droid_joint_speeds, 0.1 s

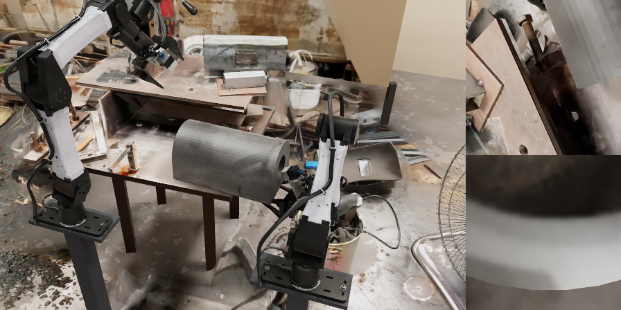R joints -1 141 34 76 -77 -33, 315 -154 -23, 22 97 -11, 97 -22 6, 83. L joints -14 90 105 -74 24 104, 336 162 313, 39 -50 -78, -70 40 -60, 92. Camera -707 -382 845, 77 27 -57, 33 -95 0

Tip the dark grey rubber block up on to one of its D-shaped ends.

[-0.01, -0.13, -0.02, -0.23, 0.01, -0.18, 0.10, 0.00, 0.00, 0.00, 0.00, 0.00, 0.00, 0.00]
